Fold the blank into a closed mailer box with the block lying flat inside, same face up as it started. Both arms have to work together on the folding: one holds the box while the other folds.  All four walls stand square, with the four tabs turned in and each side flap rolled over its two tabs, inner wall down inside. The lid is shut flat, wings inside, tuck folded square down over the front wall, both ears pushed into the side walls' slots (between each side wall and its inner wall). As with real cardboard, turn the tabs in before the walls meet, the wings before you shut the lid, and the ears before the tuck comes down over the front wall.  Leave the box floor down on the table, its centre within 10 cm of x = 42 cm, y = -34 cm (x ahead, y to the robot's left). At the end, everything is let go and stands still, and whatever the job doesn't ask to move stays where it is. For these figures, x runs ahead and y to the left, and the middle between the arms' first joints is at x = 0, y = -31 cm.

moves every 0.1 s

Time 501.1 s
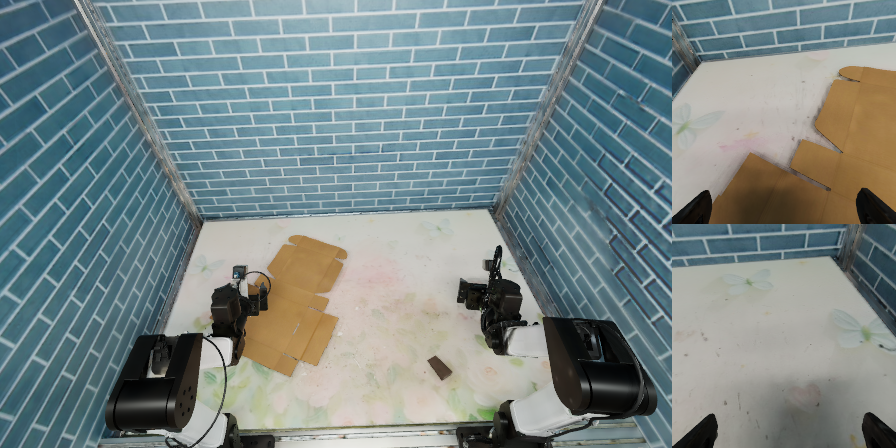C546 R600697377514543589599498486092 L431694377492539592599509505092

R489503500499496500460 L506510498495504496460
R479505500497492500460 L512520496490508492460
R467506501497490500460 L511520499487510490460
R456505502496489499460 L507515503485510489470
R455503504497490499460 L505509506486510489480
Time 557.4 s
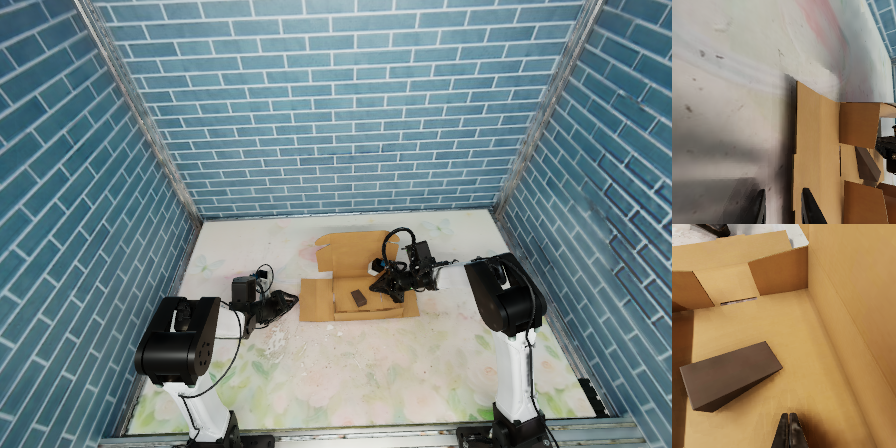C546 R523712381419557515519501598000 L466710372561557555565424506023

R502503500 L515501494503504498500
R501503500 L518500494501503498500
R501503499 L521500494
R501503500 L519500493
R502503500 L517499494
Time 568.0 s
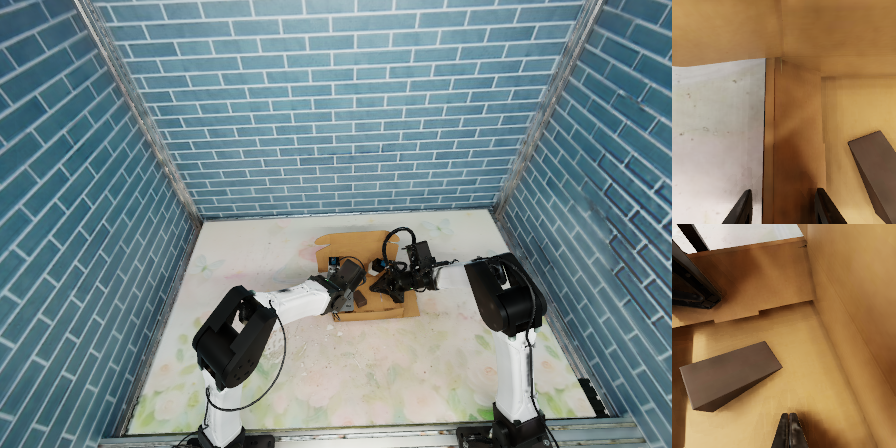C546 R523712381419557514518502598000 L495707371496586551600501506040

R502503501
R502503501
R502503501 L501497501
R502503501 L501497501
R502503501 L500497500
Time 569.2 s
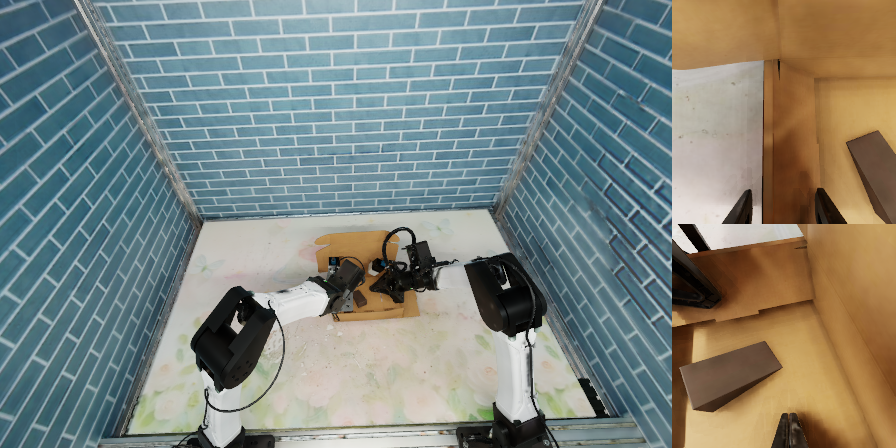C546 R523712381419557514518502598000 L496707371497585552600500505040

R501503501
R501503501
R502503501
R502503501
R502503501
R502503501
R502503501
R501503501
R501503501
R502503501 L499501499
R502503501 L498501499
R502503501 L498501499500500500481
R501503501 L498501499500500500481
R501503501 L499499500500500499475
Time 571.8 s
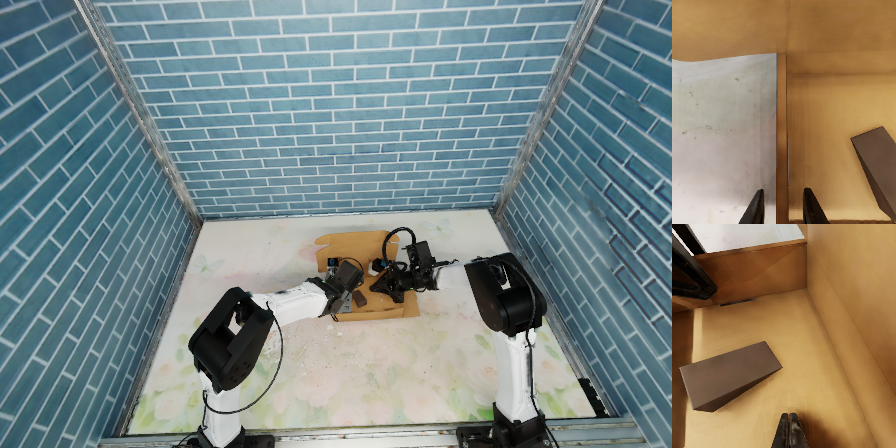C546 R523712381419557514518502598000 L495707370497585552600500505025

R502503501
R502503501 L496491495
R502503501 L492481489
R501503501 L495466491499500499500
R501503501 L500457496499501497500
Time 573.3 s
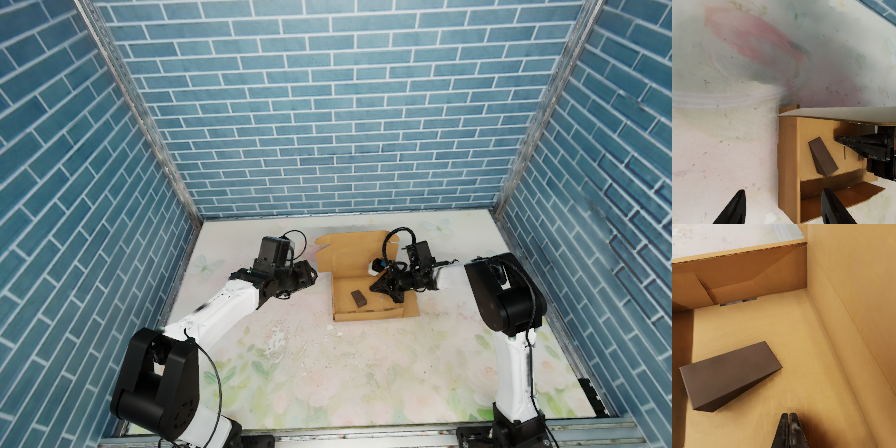C546 R523712381419557514518502598000 L478682374543573553584447506048

R502503501 L500478508504513473500
R502503501 L503476510505513472500
R502503501 L508473511505513472500
R501503501 L510474511503512471500
R501503501 L512475514502511471500
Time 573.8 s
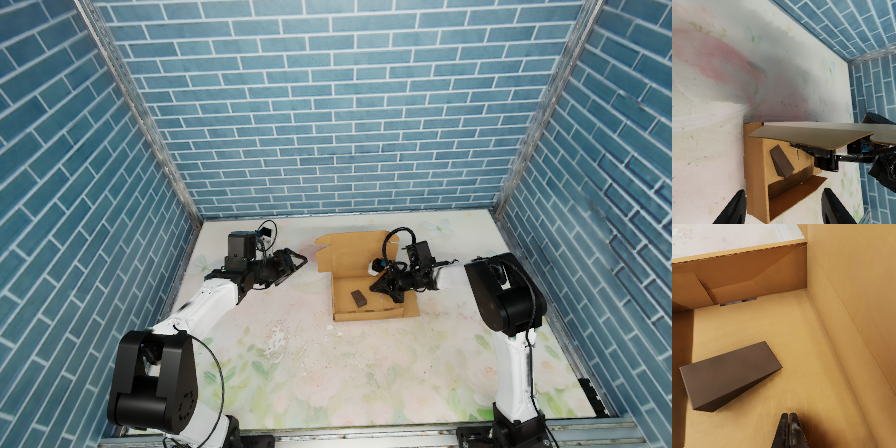C546 R523712381419557514518502598000 L474672379567552552563422497048

R502503501 L512474517501511471500
R502503501 L510470521502510471500
R502503501 L509465524503510471500
R501503501 L508464526505509471500
R502503501 L508466526505509472500
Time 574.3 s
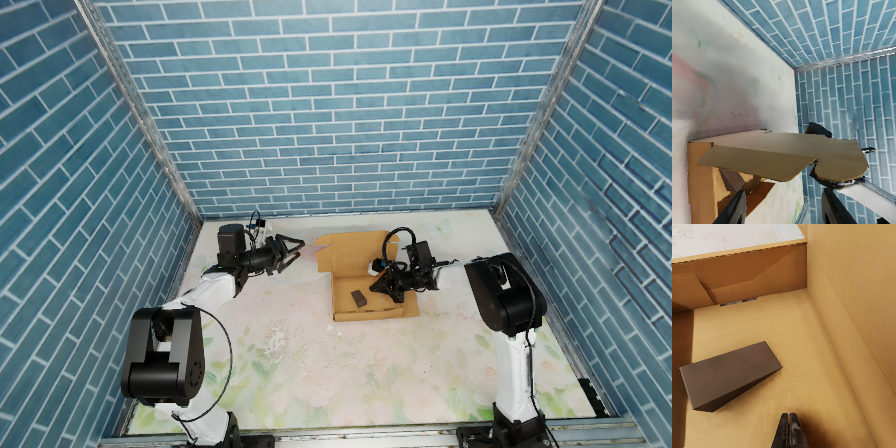C546 R523712381419557514518502598000 L475665386582529549536407495048

R502503501 L511472525505509472500
R502503501 L513475525505509472500
R501503501 L517482522506508474500
R501503501 L520486518507507476500
R502503501 L523493513508506483500
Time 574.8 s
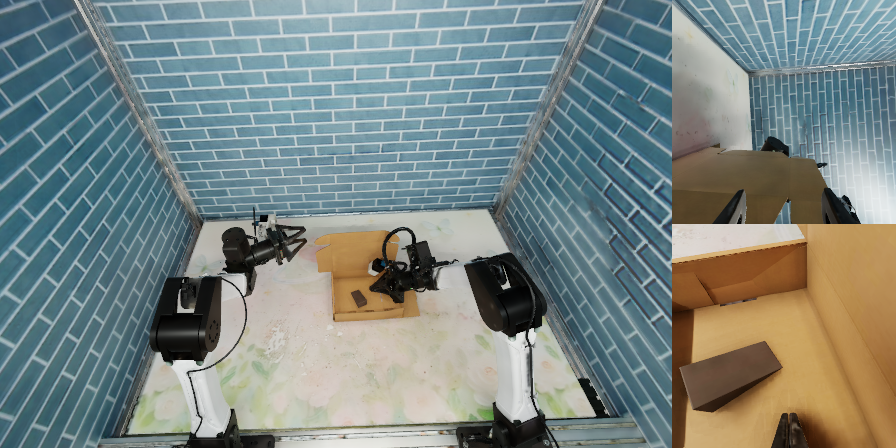C546 R523712381419557514518502598000 L478663397589499545501400495048

R502503501 L526498509508505490500
R502503501 L524501507507504495500
R502503501 L521501506506502497500
R502503501 L519502507505500499500
R501503501 L518505506
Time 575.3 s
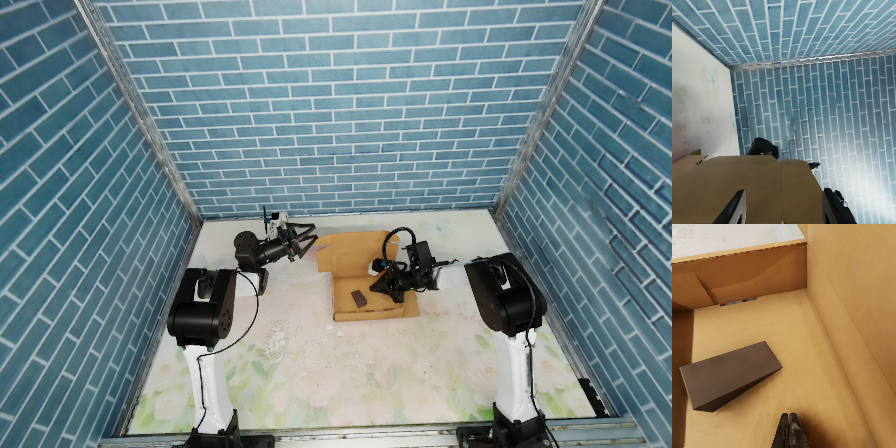C546 R523712381419557514518502598000 L485662399591491541494401490048

R501503501 L517506506
R502503501 L514507507
R502503501 L513509506
R502503501 L513510505
R501503501 L515511503
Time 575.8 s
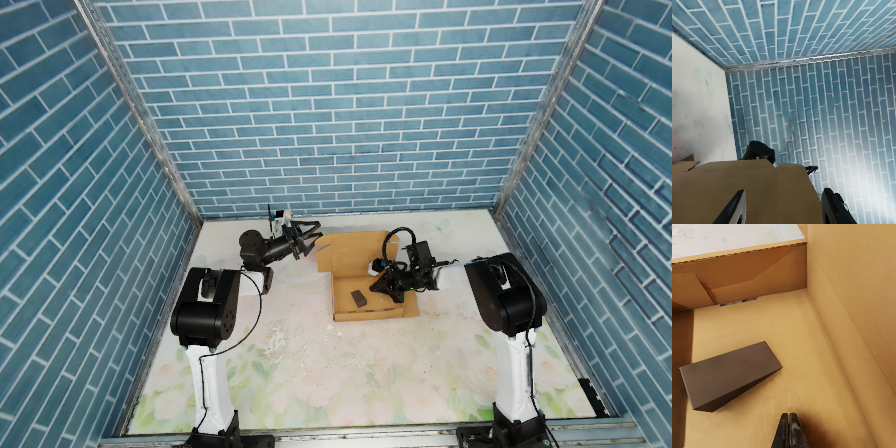C546 R523712381419557514518502598000 L488660399591489541493401488048

R502503501 L514512503
R502503501 L511512503
R502503501 L508512504
R501503501 L506512504
R501503501 L506512504
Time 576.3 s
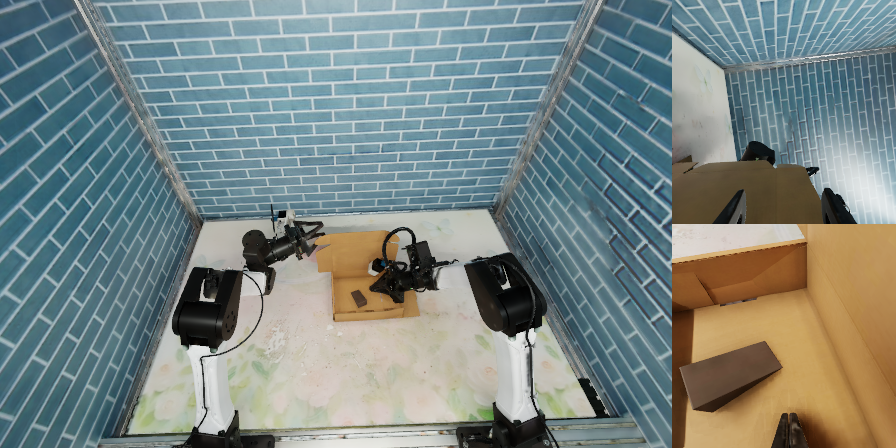C546 R523712381419557514518502598000 L490660399591489541493401488048

R502503501 L506512503
R502503501 L506510503
R502503501 L504507502
R501503501 L502502501
R501503501
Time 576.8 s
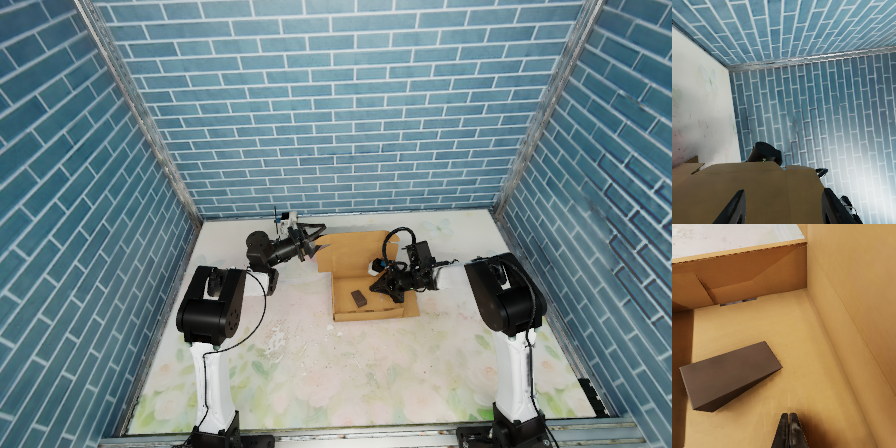C546 R523712381419557514518502598000 L492663400591490541495401488048

R502503501
R502503501
R502503501 L501499497
R501503501 L503499493499501499500
R502503501 L500498492499493498500
R502503501 L497496490498485497500
R502503501 L493495486498478497500
R501503501 L491484484503474496500
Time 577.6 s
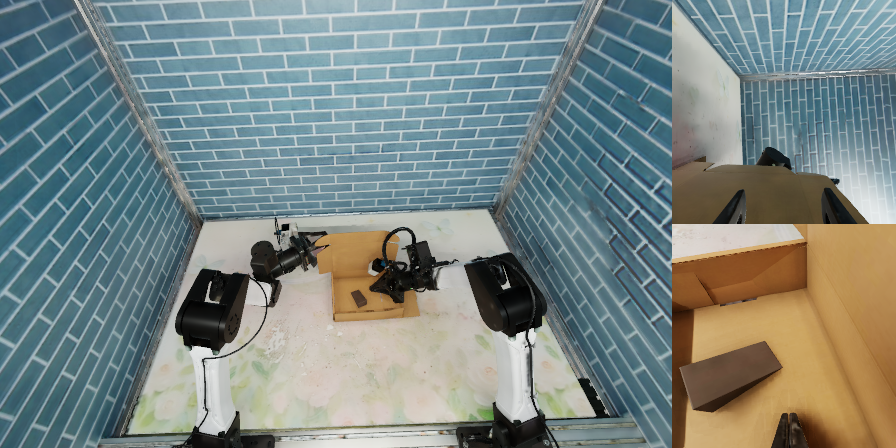C546 R523712381419557514518502598000 L492669397584494553495400496049

R501503501 L489478487506472496500
R502503501 L489480490506471496500
R502503501 L488482494505471496500
R502503501 L486482495505470496500
R501503501 L485482495505470495500
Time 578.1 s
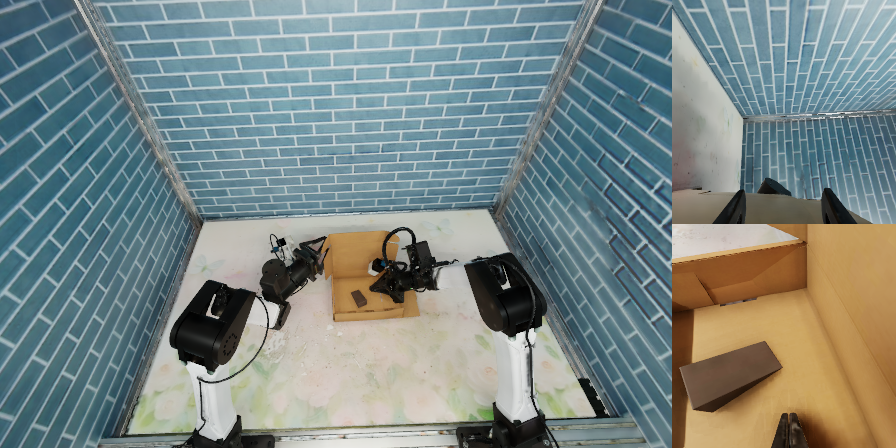C546 R523712381419557514518502598000 L492669393563493577496400495049

R502503501 L484482494505469495500
R502503501 L485483494505469495500
R502503501 L485483493504469495500
R501503501 L492483491504476495500
R501503501 L498483490504482496500
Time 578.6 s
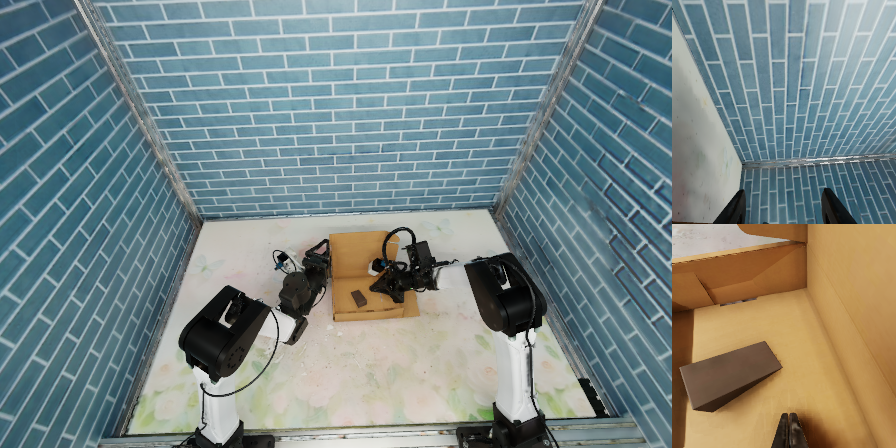C546 R523712381419557514518502598000 L493669392535492594497400493049

R502503501 L498483491504489496500
R502503501 L499483492504495497500
R502503501 L499483494505498497500
R502503501 L499483495505500498500
R502503501 L494482493505501497500
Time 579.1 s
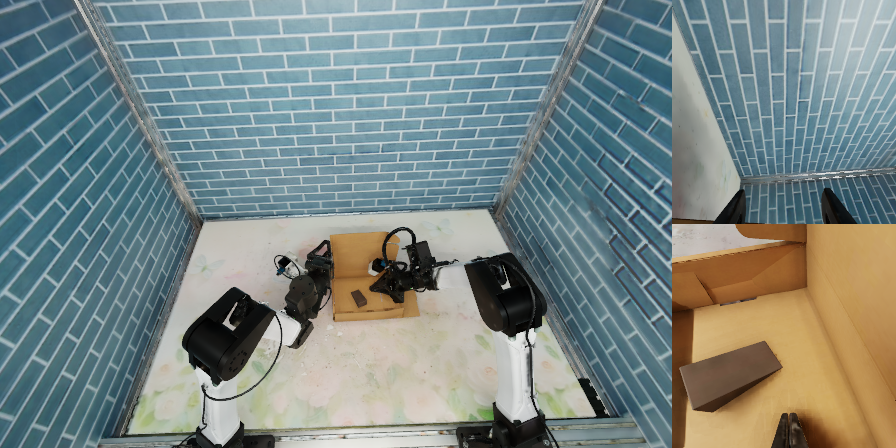C546 R523712381419557514518502598000 L492668391527492596497400492049

R501503501 L489482492504501497500
R504495497500502499500 L483488489504501505500
R507487493500503499500 L480493486504501513500
R514474497500504502500 L483495485504500518500
R519462502501505506500 L489496484504500521500
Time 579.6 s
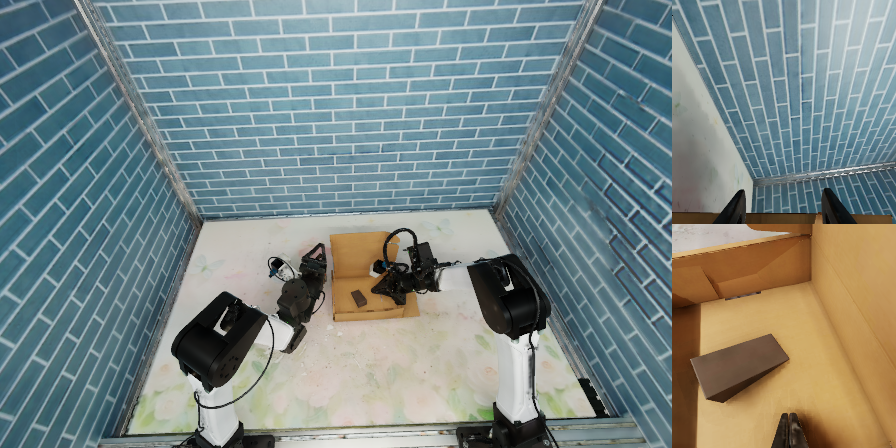C546 R525712379421559514520504598000 L488668388527493596509401491049

R518459508503505509500 L496496485503500518500
R524456515507504513500 L497498486502500518500
R527453519511503516500 L497501486501500518500
R526451521513501517500 L498502485501500518500
R527449523516500518500 L498502485501499518487
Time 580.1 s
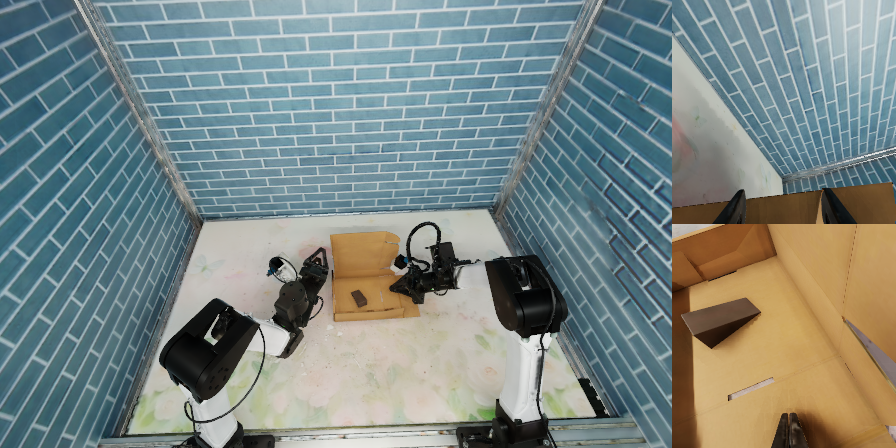C546 R540712381419556519531513594000 L488669384528498596530405489046

R525446525518499519500 L498503486501499519487
R521448524519497518500 L497503487501499518492
R519453525518496515500 L496504486501498520500
R516459526518494511500 L496505486501498523500
R507463522516494509500 L498507485501498525500
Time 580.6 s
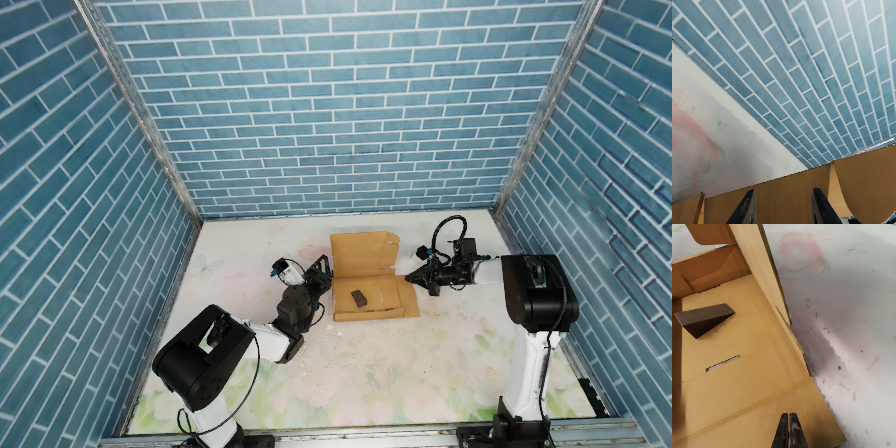C546 R551707388415547526534512593000 L489671381526503596552416489036

R501466515515494508500 L499508485501497526500
R495467509513494507500 L500510485501497527500
R494467510513494507500 L500511485501497528500
R493467511513495507500 L499510487501496528500
R494466512514495507500 L498510488501496528500
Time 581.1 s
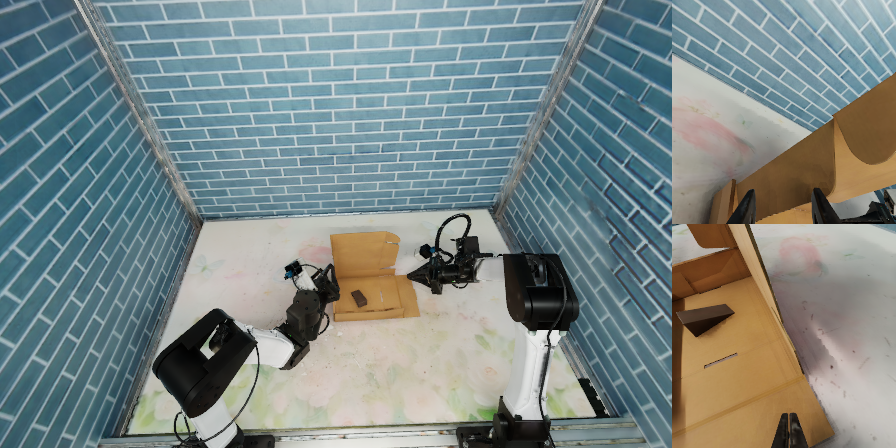C546 R552706388414545525533511594000 L492675377523510597575435489036

R495469511513496506500 L498510490501496528500
R496474509511497505500 L498510492501496527500
R497480506508498503500 L498511494502496527500
R498485504506499501500 L498512497502496527500
R500488503504500500500 L498514499501496528500
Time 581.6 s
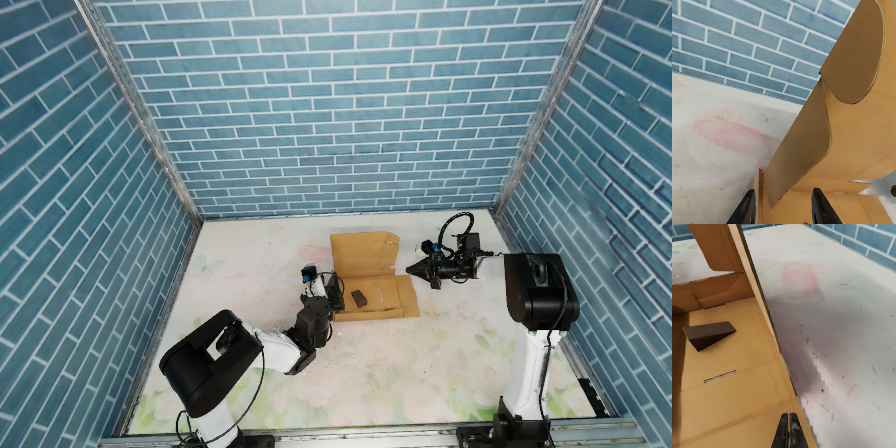C546 R551701391411538525529504596000 L493680374515516598594466491036

R500491502 L498513500501496528500
R501496501 L498512500501496527500
L497514500501496527500
R501503500 L500514505500498520500
R500504499 L503512509500499512500
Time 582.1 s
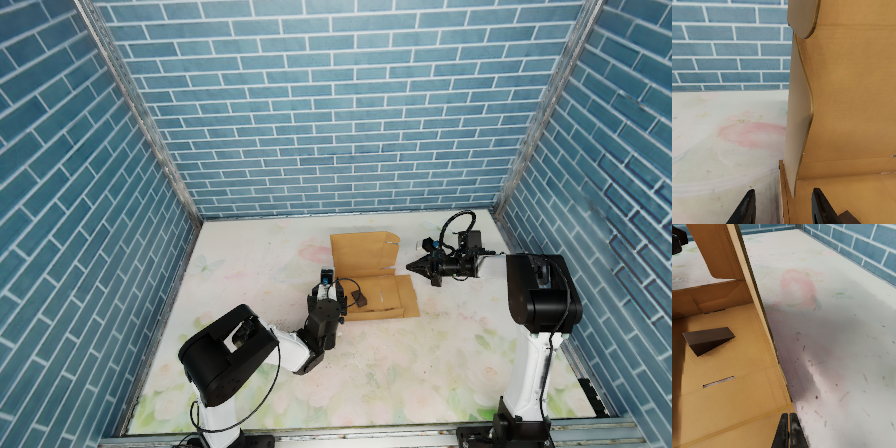C546 R551698391411537526529501596000 L494686375507519598600497494036

R500504499 L502505508501500505500
R501503500 L500500510
R501503500 L498496511
R501503500 L499494514
R500503499 L497496514
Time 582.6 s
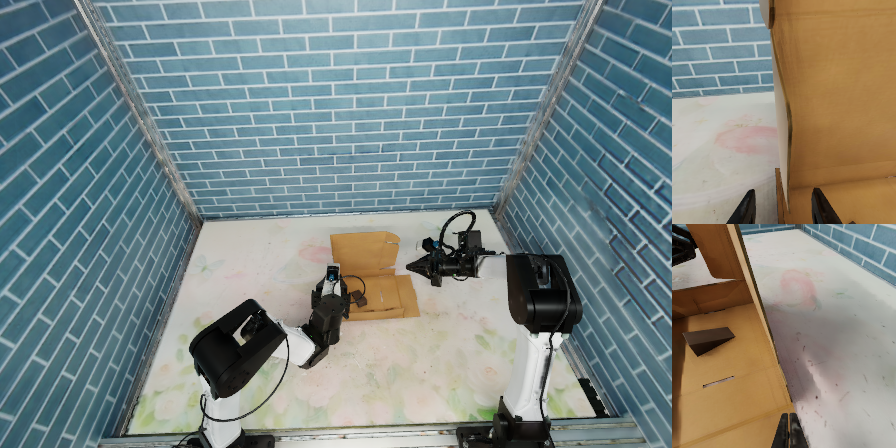C546 R551698391411537526529501596000 L496687378506519598600501494036

R500503499 L497498510
R501503499 L497498509
R501503500 L497497509
R501503500 L496497510
R500503500 L495500507
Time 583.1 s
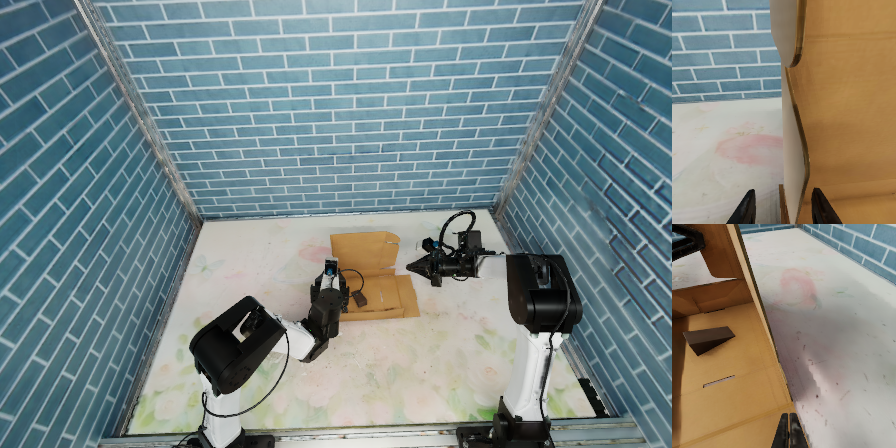C546 R551698391411537526529502596000 L495685382505517598600500495036

R500502500 L496503504
L497504502
L498503501
L497503501
L497503501
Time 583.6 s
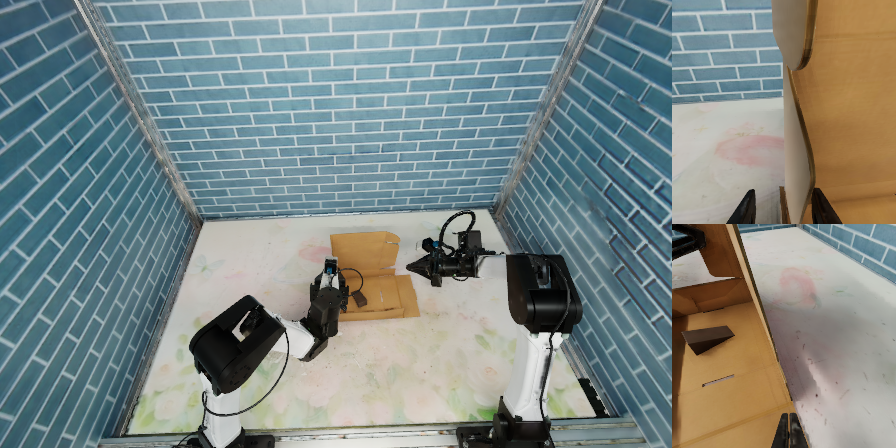C546 R551699391411538527529502596000 L495685382506517598600500494036

L497502501
L498502500
L499502499
hold
hold
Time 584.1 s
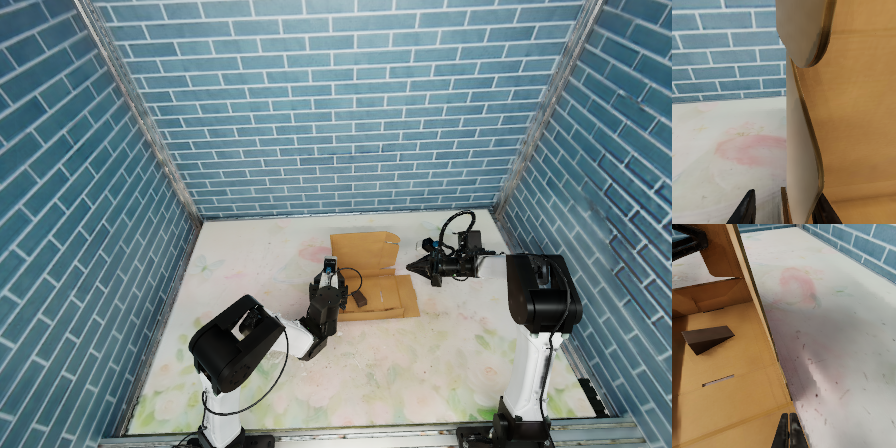C546 R551699391411538527529502596000 L494685383506518598600500494036

hold
hold
hold
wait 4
R497500508501499504500 L503498501500503500500
R494499515502499508500 L505497501500506500500
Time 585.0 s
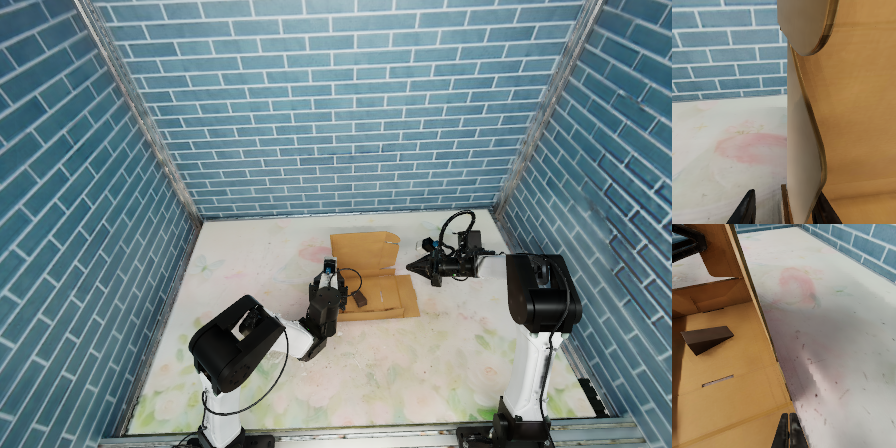C546 R551699392411537527530502595000 L494686383507518598600500493036

R491503523503498512500 L502498502500506500464
R489506525505497514500 L498497502501504501464
R490509519505497511500 L498495501501503500485
R490509511505497508500 L499494500
R482498508505497505500 L499494500
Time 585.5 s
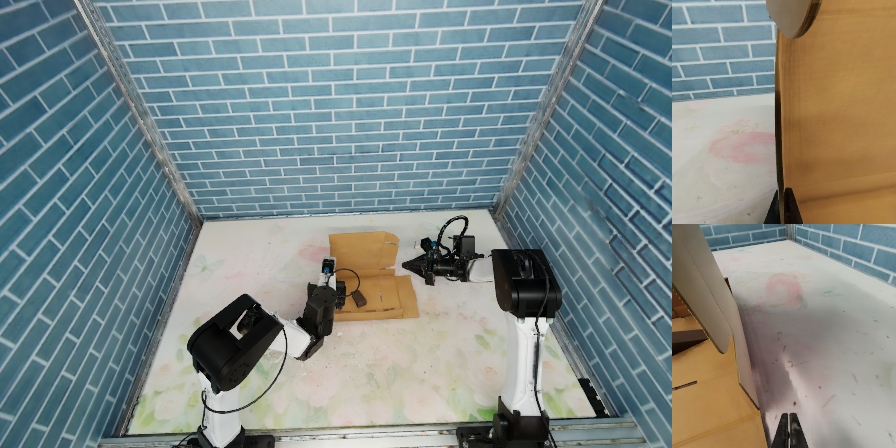C546 R549706399408528528531506595000 L494687383511519597599500489002

R474489509506497504500 L499494500
R471490498505497503500 L499494500
R472495487504498502500 L499494500
R483500480 L500494500
R492499479 L500494500
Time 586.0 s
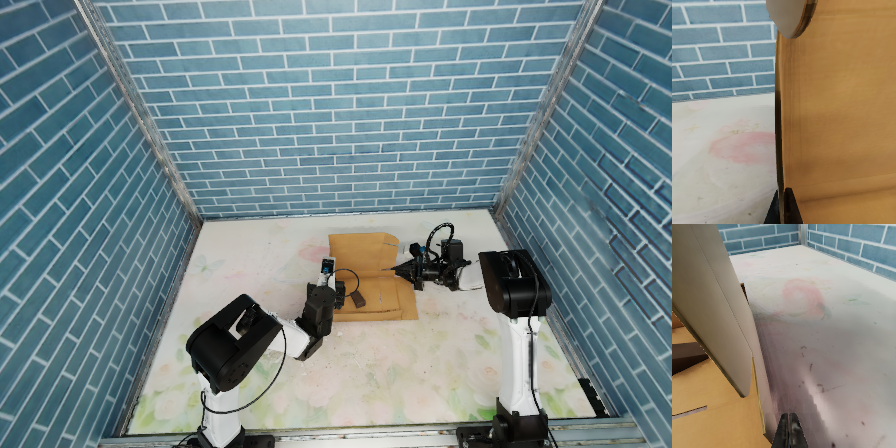C546 R540708394406526524527508596000 L494687383512520597599500488002

R495490485505501500500 L500494501
R493483487508501500500 L500494501
R488482489508500500500 L501495501
R485484490508500500500 L501495501
R487485494507500500500 L501495501
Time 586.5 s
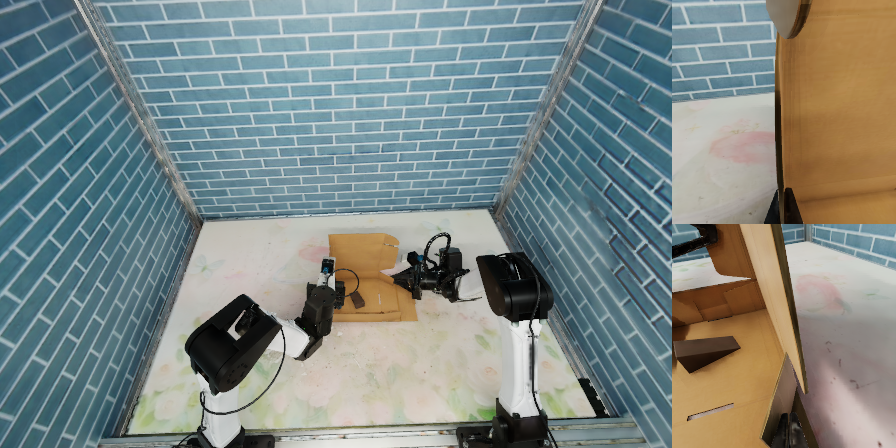C546 R537709388407526524527508596000 L494687383512520597599501488002

R489486496506501501500 L501495501
R490485498506501501500 L501495501
R490485498506501501500 L501495501
R491485498506500500500 L501496501
R491486498506500500500 L501496501
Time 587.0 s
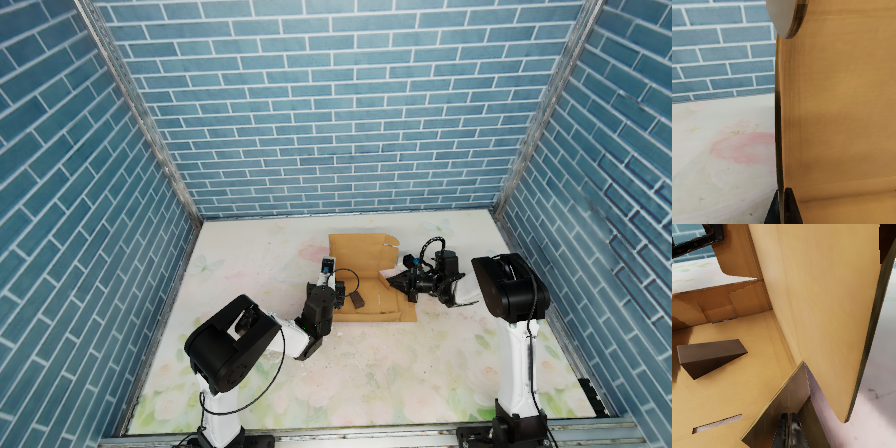C546 R534709386407526525527507596000 L494687383512520597599501488002

R491486498506500500500 L501496501
R492486498506500500500 L501496501
R493486498506500501500 L501497501
R494486499506500501500 L502497500
R494486499505500501500 L502497500
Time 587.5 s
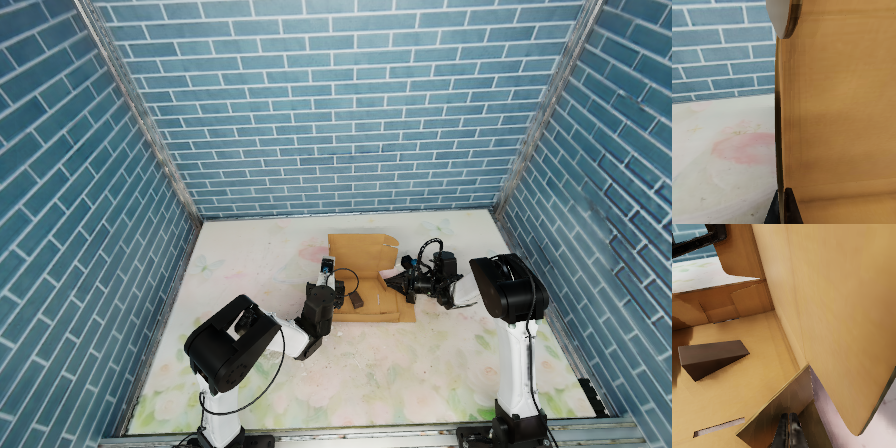C546 R533709385407526525528507596000 L493686383511520597599501488002

R495486499505500500500 L502497500
R495487499505500500500 L502497500
R495487499505500500500 L502497500
R495487499505500500500 L502498501
R496487500505499501500 L501498501
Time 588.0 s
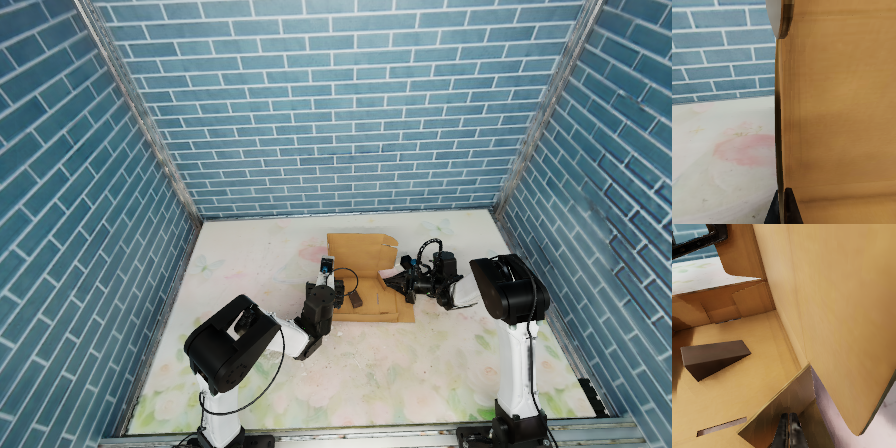C546 R532709385407526526529506596000 L493686383511519598599501489002

R497490501505499501500
R498494501503499500500 L502501500
R499498500 L503501500
L502502500
L502502499
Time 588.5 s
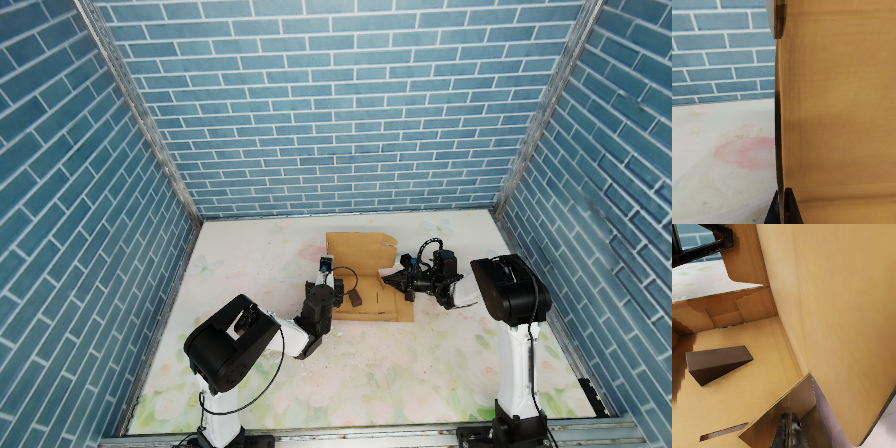C546 R532706386407524527528503596000 L493685384510518598599500490002

L502503499
L502503499
L502503499
L502503499
L502503499
L502503499
L502502499
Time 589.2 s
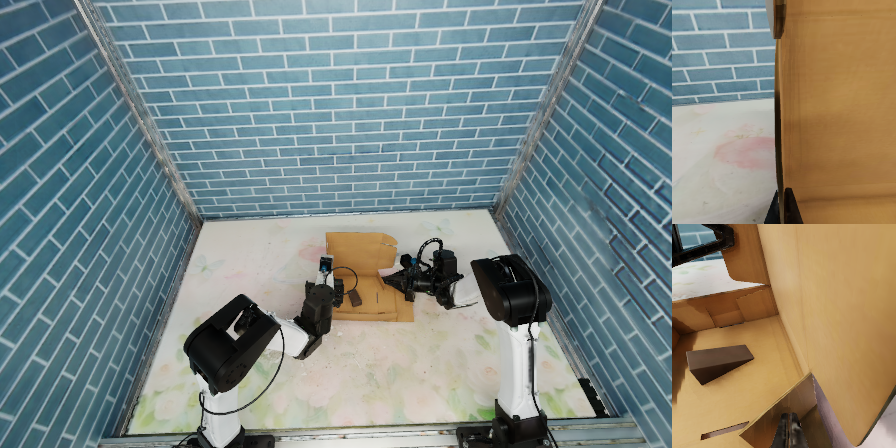C546 R532706385407525527528503596000 L492685384510518598599500490002

L502502499
L502502499
L502502499
L502502499
L502502499
L502502499
L502502499
R506501494503498500500 L502502499
R512503489506497499500 L502502499
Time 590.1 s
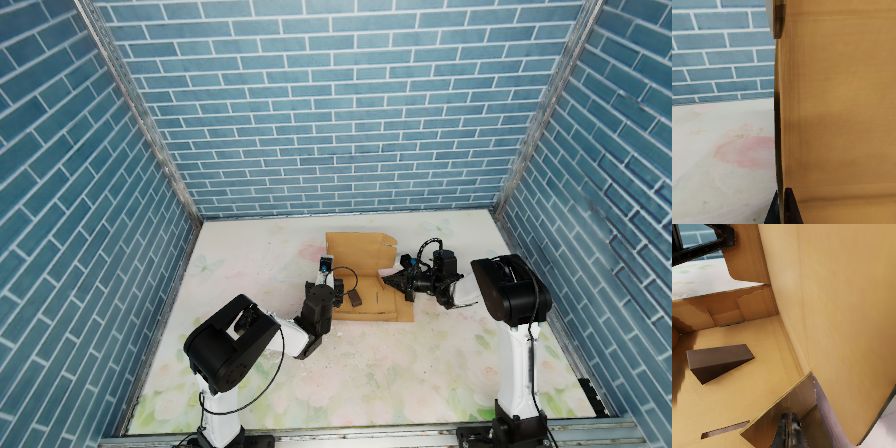C546 R532706385407525526528503596000 L492685384510518598599500490002

R518509482505494495500 L502501499
R524515478503493491500 L501501499
R520513482501495492500 L498500500
R516511481499495491500 L495499501501497501498
R513510480498495489500 L493499502501496501498
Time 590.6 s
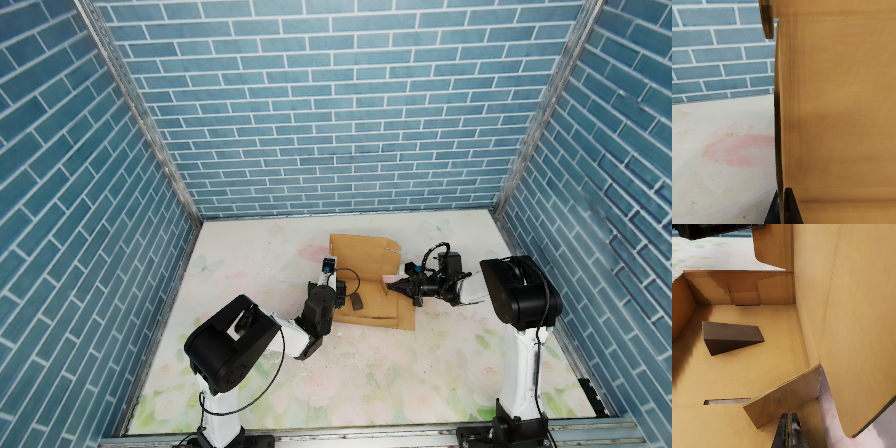C546 R536708379407532520519494598000 L495686383515519597599500485002

R511511482496495485500 L492498503501495500498
R509514485495495480500 L492499502501496500498
R505515491494498482500 L493499502501496500498
R502516492492500485500 L494499502501496500498
R504515494492502489500 L494499502501497500498
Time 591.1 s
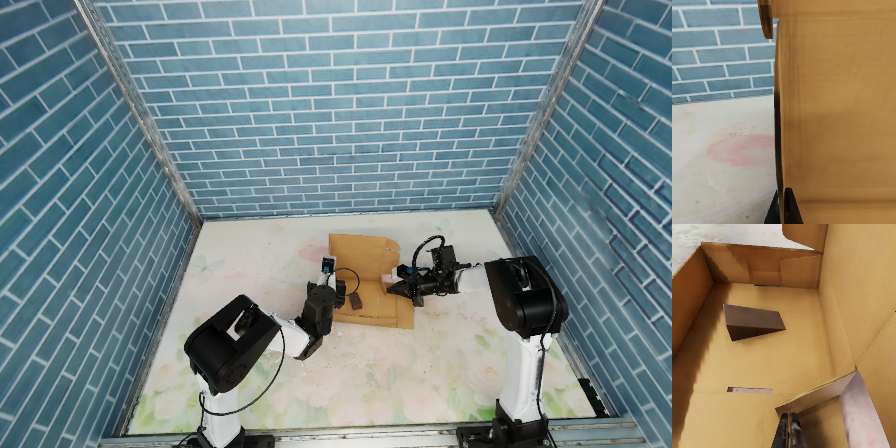C546 R535709376412546512510491599000 L494686383513519597599500487002

R507515497493504491500 L496499502
R508515499494504493500 L498499501
R508516499494504493500
R506515499495504495500
R506514499496504496500
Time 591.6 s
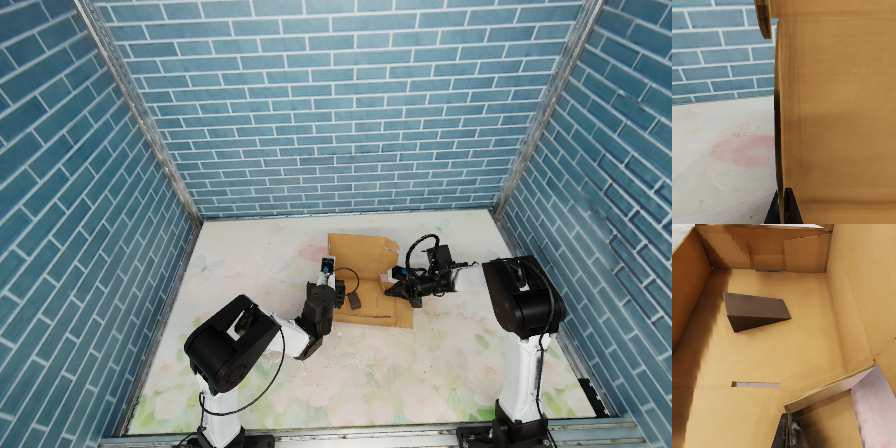C546 R534711376415552512509493599000 L494686383511519598599501488002

R507513499495504497500
R508513499496504497500
R508512499495504497500
R508512499495504498500
R508512499495504498500
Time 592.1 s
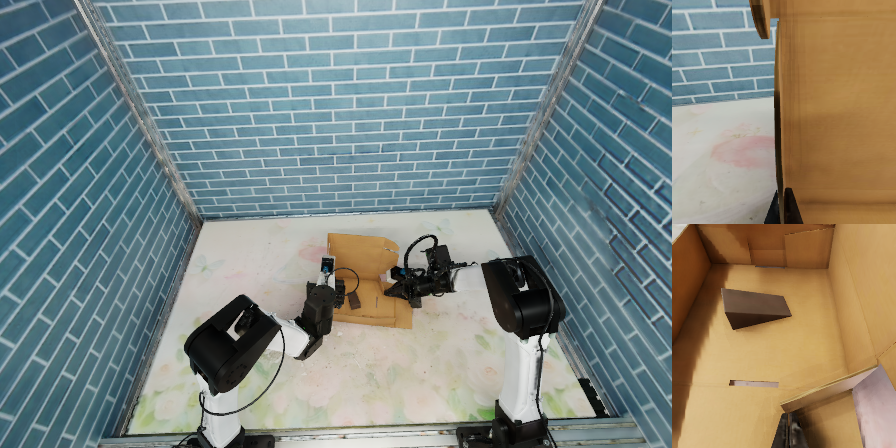C546 R534711376416553512510493599000 L494685383511518598599501488002

R508511499496503498500
R506510498496502499500
R505510497496502499500
R505510497497502499500
R505510497497501499500
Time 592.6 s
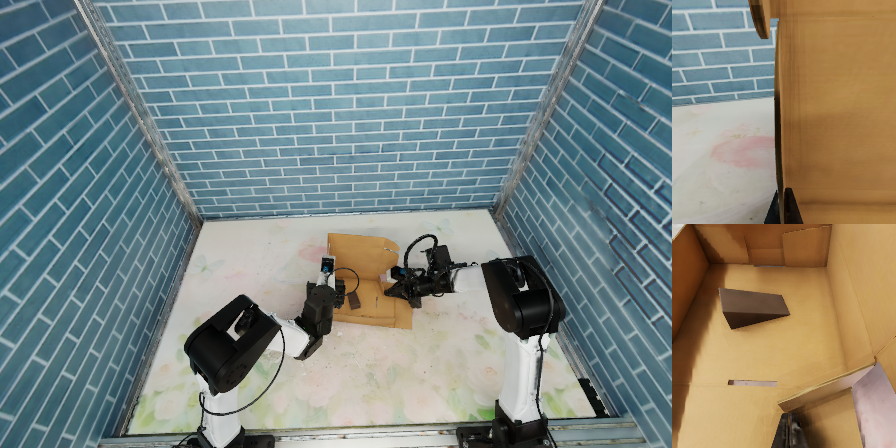C546 R534711376416553512511494599000 L494685383511518598599501488002

R504509497497501498500
R504509497497501498500
R503507497498501498500
R503506497
R503506497
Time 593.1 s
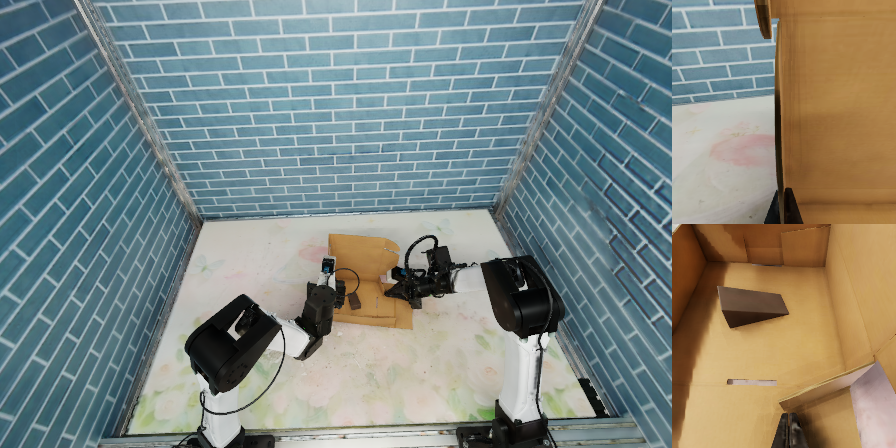C546 R534712376416553512511495599000 L494686383512519597599501488002

R502506497
R502505498
R502504498
R502504498
R502504498
R502504498
R502504498
R501504498
R502504498
R502504498
R501504498 L499506501496499500498
R501504498 L499515501492499500498
R502504498 L500513505488500501498
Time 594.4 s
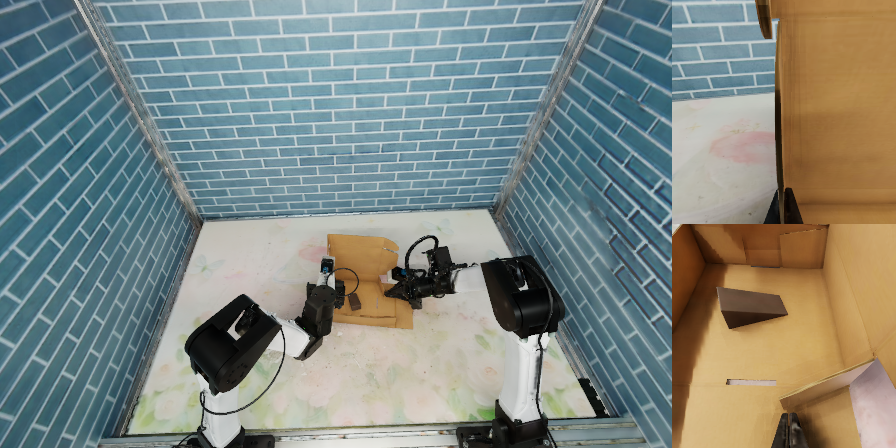C546 R534712376416553512511495599000 L494687383511520597599500489002

R501503499 L502509509485501503498
R501503498 L502503511485501504498
R500503498 L501498511485502504498
R500503498 L500496508489502504498
R500503498 L500494506492501503498
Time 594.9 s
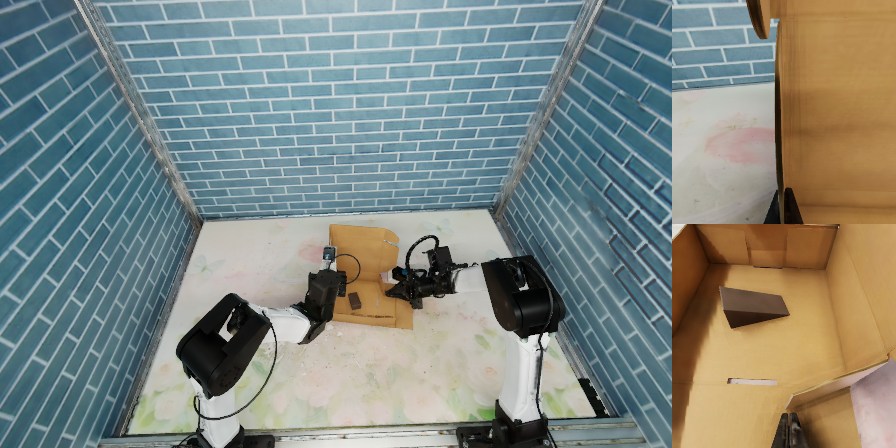C546 R535712376416553513512495599000 L495686387511531594599499489002

R501504495499497499500 L500495502495501502498
R502505493499494499500 L500496501496501502498
R503505497498491499500 L500496500497502502498
R505504502497490498500 L499496500497502502498
R507504506498489498500 L499496500497501502498
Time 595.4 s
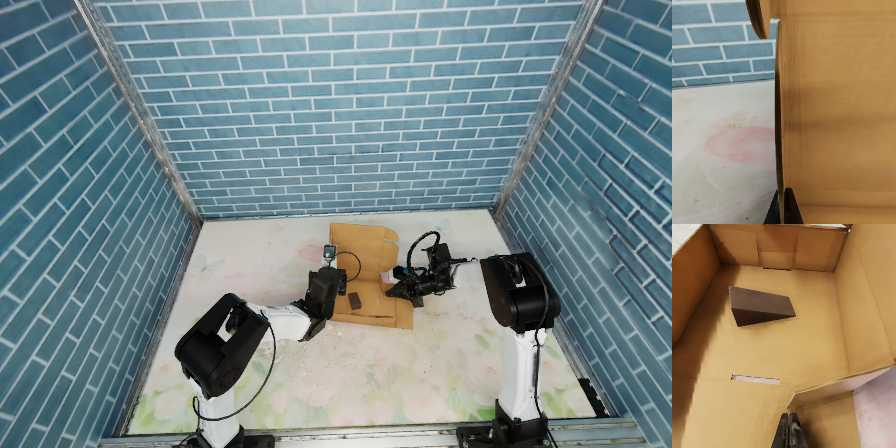C546 R535712376414551505504497600000 L495686388511534594599499489002

R508504508500490497500 L499496500497501502498
R508504508502493497500 L500496500
R507503509503496496500 L500497500
R506503511504498496500 L499497501
R506503515504499496500 L499498501
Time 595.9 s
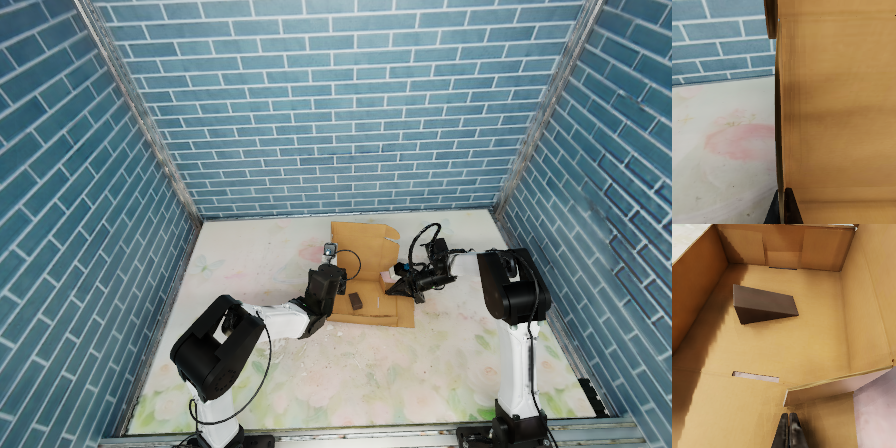C546 R536712377414551497496500600000 L495685388512537592599500488002

R506502517504500496500 L499498501
R506502519505500496500 L499498501
R506502517506501496500
R505502515507501497500
R504502514507500497500
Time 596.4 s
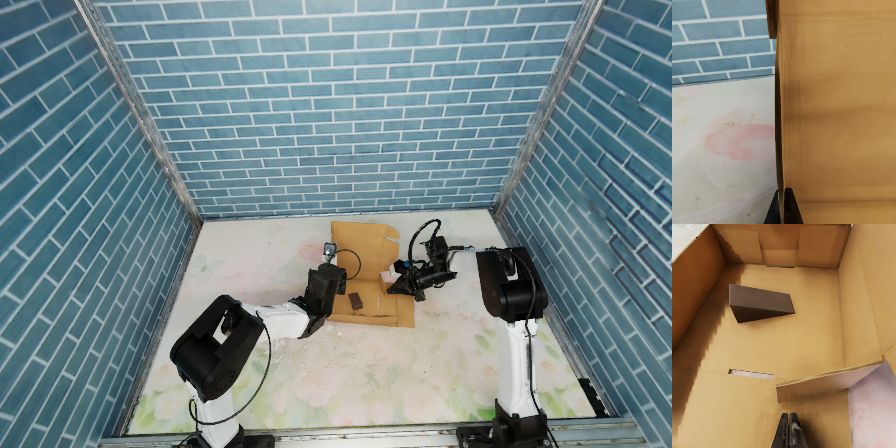C546 R536712378414551495496503600000 L495685388512537592599500487002

R504502514507500497500
R504502514507501497500
R504502514507501497500
R504502514507501497500
R504502514507501497500
R504502514507501497500 L504498500501505500498
R504502514507501497500 L508496500501510499498
